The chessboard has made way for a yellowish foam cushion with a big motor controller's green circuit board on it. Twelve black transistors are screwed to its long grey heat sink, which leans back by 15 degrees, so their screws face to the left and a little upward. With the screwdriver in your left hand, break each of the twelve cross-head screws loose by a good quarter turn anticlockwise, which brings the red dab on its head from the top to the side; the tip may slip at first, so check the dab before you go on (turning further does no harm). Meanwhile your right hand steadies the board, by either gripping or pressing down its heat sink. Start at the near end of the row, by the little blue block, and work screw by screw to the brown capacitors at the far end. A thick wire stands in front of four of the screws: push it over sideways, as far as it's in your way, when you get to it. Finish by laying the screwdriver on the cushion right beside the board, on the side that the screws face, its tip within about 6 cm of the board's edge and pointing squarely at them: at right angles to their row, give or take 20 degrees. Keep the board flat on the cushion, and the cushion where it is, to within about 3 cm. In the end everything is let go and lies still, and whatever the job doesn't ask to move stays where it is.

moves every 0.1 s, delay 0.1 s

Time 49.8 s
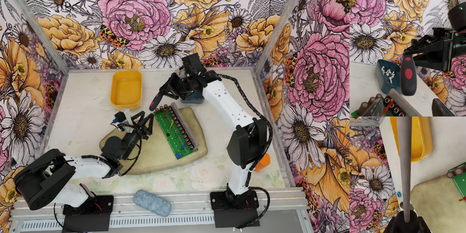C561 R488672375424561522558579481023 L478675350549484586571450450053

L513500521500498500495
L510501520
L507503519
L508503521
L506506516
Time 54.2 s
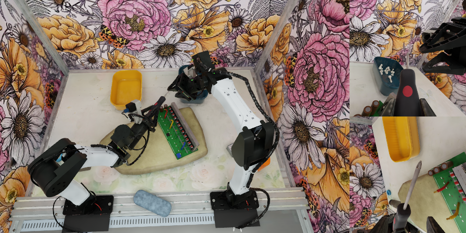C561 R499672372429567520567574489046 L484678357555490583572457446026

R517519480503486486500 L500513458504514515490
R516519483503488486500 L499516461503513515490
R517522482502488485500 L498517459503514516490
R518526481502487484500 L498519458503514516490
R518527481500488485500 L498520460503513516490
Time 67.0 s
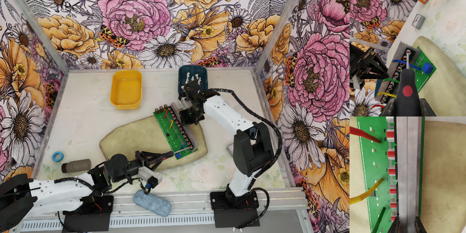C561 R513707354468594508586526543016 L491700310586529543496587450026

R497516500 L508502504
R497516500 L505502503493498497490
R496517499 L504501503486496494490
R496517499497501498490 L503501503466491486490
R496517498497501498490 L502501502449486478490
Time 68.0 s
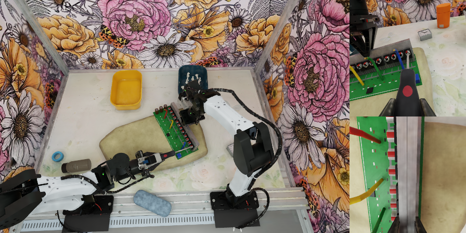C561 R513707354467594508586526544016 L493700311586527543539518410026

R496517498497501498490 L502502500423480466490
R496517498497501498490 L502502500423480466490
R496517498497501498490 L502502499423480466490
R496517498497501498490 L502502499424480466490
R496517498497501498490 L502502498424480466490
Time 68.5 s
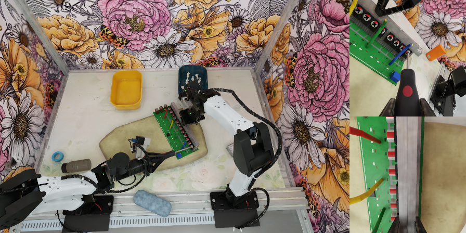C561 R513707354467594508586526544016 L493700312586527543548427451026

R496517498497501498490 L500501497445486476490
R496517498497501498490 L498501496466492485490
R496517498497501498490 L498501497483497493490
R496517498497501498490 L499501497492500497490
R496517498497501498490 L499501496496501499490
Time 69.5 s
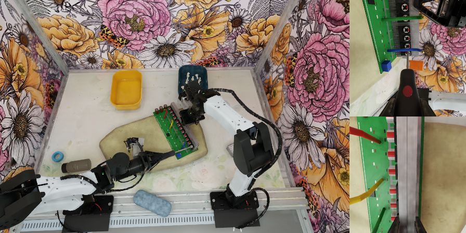C561 R513707354467594508586526544016 L492700312586528543527404507026

R497517498497500498490 L500501497
R497517498497500498490 L500501497
R497517498497500498490 L501501497
R497517498497500498490 L501501497
R497517498497500498490 L500501498
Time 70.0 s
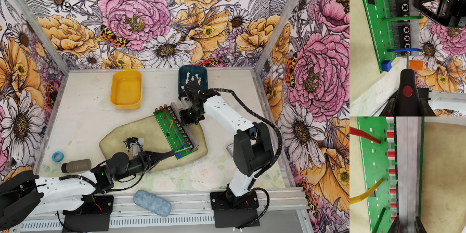C561 R513707354467594508586526543016 L492700312586528543528404507026

R497517498497500498490 L500501498
R497517498497500498490 L500501498
R497517498497500498490 L500501498
R497517498497500498490 L500501498
R497517498497500498490 L500501498
R497517498497500498490 L500502498
R497517498497500498490 L500501499
R497517498498500498490 L500501499
R497517498498500498490 L500501499
R497517498497500498490 L501501499
R497517499497500498490 L501501499
R497517499497499498490
R497517498497499498490 L493499496506502503490
R497517498497499498490 L486497494513504506490
R497517499497499498490 L477496490512504506490
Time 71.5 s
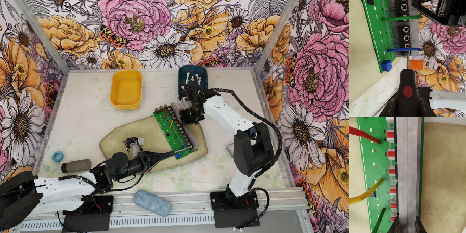C561 R513707354467594508586526543016 L491700311586528542529404504026

R497517499498499498490 L472496491508502504490
R497517499498499498490 L469502497511498508490
R497517499498499498490 L467511502515497514490
R497517499497499498490 L472516510519497518490
R497517499497499498490 L475517518521498519490
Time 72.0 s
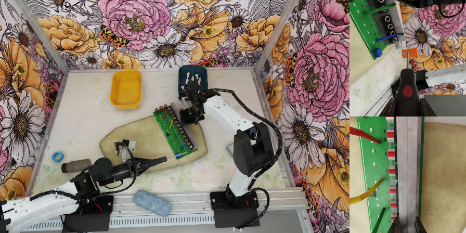C561 R513707354467594508586526543016 L483693303591519536527405482026

R497517499498499498490 L480517524522498520490
R497517499498499498490 L484514526523500519490
R497517499498499498490 L492508526525502517490
R497517499497499498490 L499502527527502516490
R497517499497499498490 L509496526529503513490
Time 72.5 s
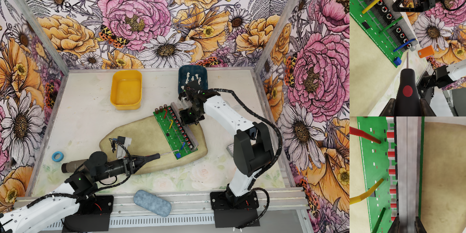C561 R513707354467594508586526543016 L477699308589528537543420458026

R497517499498499498490 L517486527532503510490
R497517499498499498490 L522482527534502508490
R497517499498499498490 L525481526535501507490
R497517499497499498490 L517481524548504512490
R497517499497499498490 L508481525560506516490
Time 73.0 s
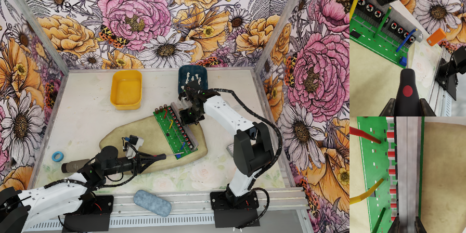C561 R513707354467594508586526543016 L484703310589533531545443431026

R497517499498499498490 L501480526569508520490
R497517499497499498490 L500483524573510523490
R497517499498499498490 L502487516562506521490
R497516499498499498490 L505489509551503517490
R497517499498499498490 L507490503542500514490
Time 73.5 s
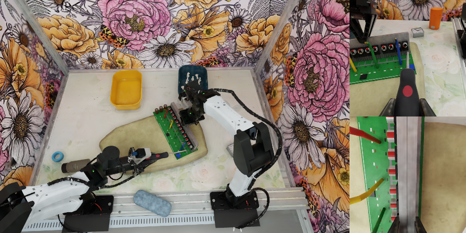C561 R513707354467594508586526543016 L486701310590530532529513405026

R497517499497499498490 L505491503537497512490
R497517498497499498490 L502493507533495511490
R497517499498499498490 L500495509531494510490
R497517499498499498490 L494498519529493510490
R497517499497499498490 L491499526527493509490
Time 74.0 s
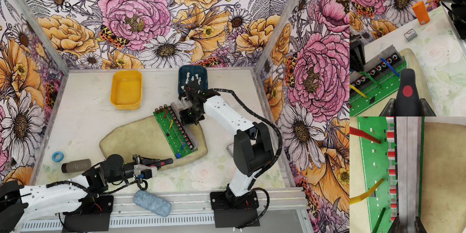C561 R513707354467594508586526543016 L490700304591529531511553416026

R497517499497499498490 L490498529522493508490
R497517499498499498490 L490498529521494507490
R497517498498499498490 L492498525521496508490
R497517499497499498490 L494499522519496507490
R497517499497499498490 L498500520521497508490
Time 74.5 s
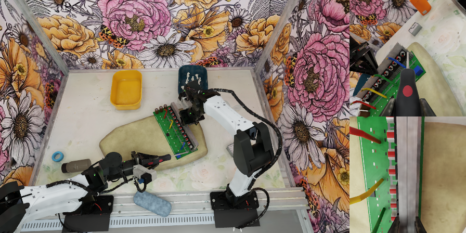C561 R513707354467594508586526543016 L488700308589529535503574433026

R497516499498499498490 L500500520523498509490
R497516499498499498490 L499499519518496507490
R497517498497499498490 L498496519512494504490
R497517499497499498490 L498493518507493501490
R497517498497499498490 L498494518504492500490
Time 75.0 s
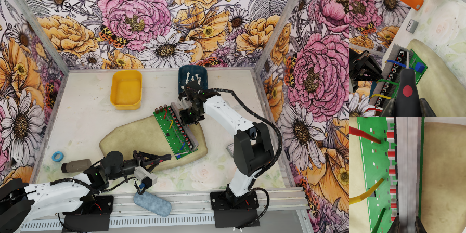C561 R513707354467594508586527543016 L488701309589530534492585448026

R497517499498499498490 L498494518503491500490
R497517499498499498490 L498495518502491499490
R497517499497499498490 L498495518502491499490
R497517499497499498490 L498494516502492499490
R497517499498499498490 L499493511501494499490
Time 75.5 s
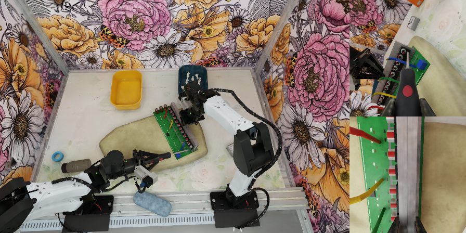C561 R513707354467594508586527543016 L488701311588530538492586450026

R497516499498499498490 L499495506501496499490
R497517499497499498490 L499498503
R497517499497499498490
R497517499498499498490
R497517499498499498490
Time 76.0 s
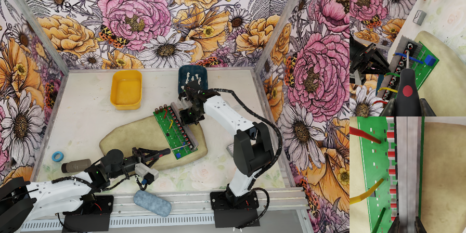C561 R513707354467594508586527543016 L487700314586528542495587451026

R497517499497499498490 L500501502
R497517499497499498490 L501501504
R497517499498499498490 L502501505
R497517498498499498490 L502501503
R497517499497499498490 L503500501
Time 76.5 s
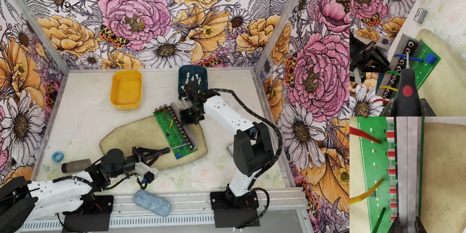C561 R513707354467594508586527543016 L487700315586529543496587450026

R497517499497499498490 L502499500
R497517498497499498490 L502499500
R497516499498499498490 L502500499
R497517499497499498490 L502500499
R497517499497499498490 L502500499
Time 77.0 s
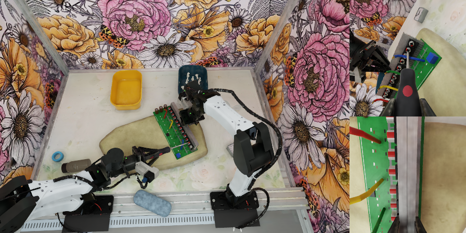C561 R513707354467594508586527543016 L487700315586529543496587450026

R497517499498499498490 L502500498
R497517499498499498490 L502499498
R497517499497499498490 L501500498
R498517498497499498490
R497517499498499498490
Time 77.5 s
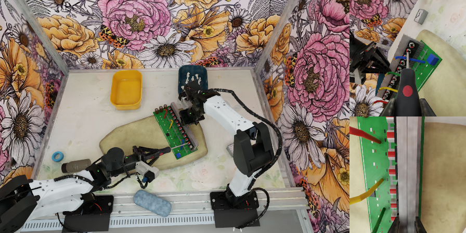C561 R513707354467594508586527543016 L488700315586528542496587450026

R497517498497499498490
R497517498497499498490
R497517499497499498490 L503502501
R498517499497499498490 L506502502
R497517499498499498490 L505502503
R497517498497499498490 L505500503
R497517499497499498490 L506502503
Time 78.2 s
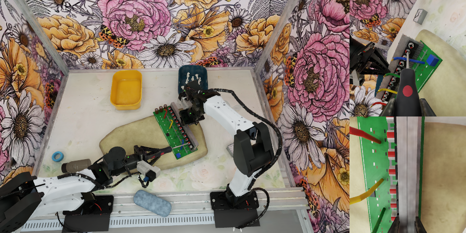C561 R513707354467594508586527543016 L489700316586529542495587450026

R497517499497499498490 L505502503
R497517498497500498490 L505501502492497497490
R496517497497500498490 L503500501485495494490
R496517497497501498490 L503500502465489485490
R496517497497501498490 L503501502447484477490
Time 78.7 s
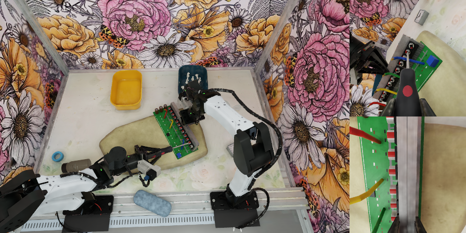C561 R513707354467594508586526544016 L489701316586528542500583444026

R496517497497501498490 L503501502434481472490
R496517497497501498490 L503501502428479469490
R496517497497501498490 L503501501425478467490
R496516497497501498490 L503501501423478466490
R496516497497501498490 L503501501422477466490
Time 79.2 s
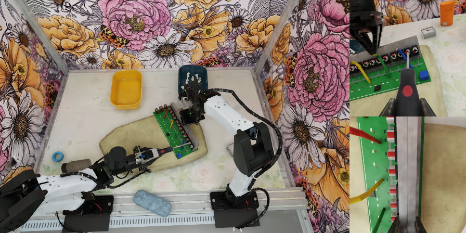C561 R513707354467594508586526544016 L490701316586528542538518409026

R496517497497501498490 L503501501422477466490
R496517497497501498490 L503501501422478466490
R496516497497501498490 L503501501423478466490
R496517497497501498490 L503501500423478466490
R496516497497501498490 L503501500423478466490
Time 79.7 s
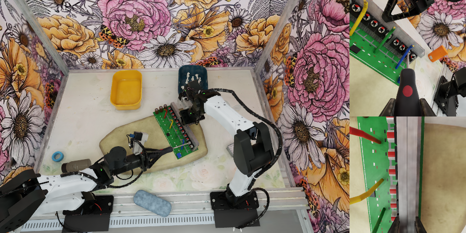C561 R513707354467594508586526544016 L490700316586528542547428450026

R496517497497501498490 L500501499444484475490
R496516497497501498490 L498500498465490485490
R496516497497501498490 L498500498482495492490
R496517497497501498490 L498500498490497496490
R496517497496501498490 L498500498495499498490
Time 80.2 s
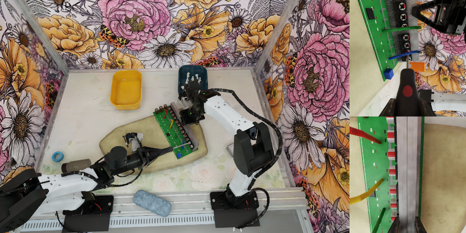C561 R513707354467594508586526544016 L490700316586528542529404503026

R496517497497501498490 L498500498
R496517497497501498490 L498500498
R496517497496501498490 L498500497
R496517497496501498490 L499500497
R496517497497501498490 L499501498
